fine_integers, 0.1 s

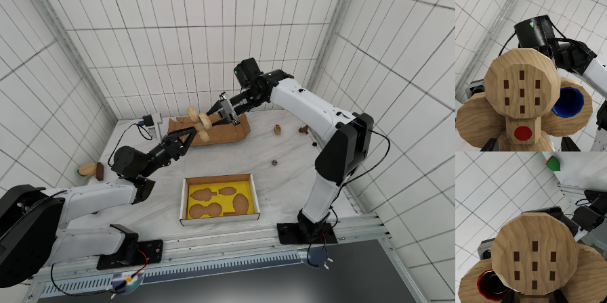R 272 14 328, -19 92 -35, -59 -39 -71, 28. L 246 63 314, 40 -84 37, -84 -18 51, 45. Camera -164 -1 675, 66 -7 -75, -11 -99 0
27162,1440,32757,-19092,5007,6117,2768,24627,6278,31413,12427,-3405,12506,4454

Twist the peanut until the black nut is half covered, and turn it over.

27170,1442,32759,-19090,5018,6120,1664,25627,5442,31773,12530,-3311,12698,4502
